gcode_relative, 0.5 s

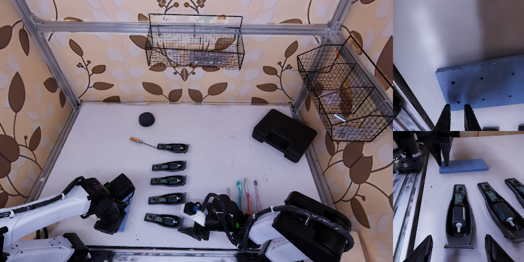R 124 -26 53, 16 89 -42, 98 -18 -1, 59. L 115 205 32, -2 1 -100, 97 -25 -2, 13. Camera -146 -72 862, 64 1 -77, 1 -100 0

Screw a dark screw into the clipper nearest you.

T1 G91 G1 X0.3 Y10.5 Z-12.9 A0.1 B-0.3 C-0.7 S60.3
T2 G91 G1 X0.1 Y0.2 Z-5.1 A0.0 B0.0 C0.0 S13.0
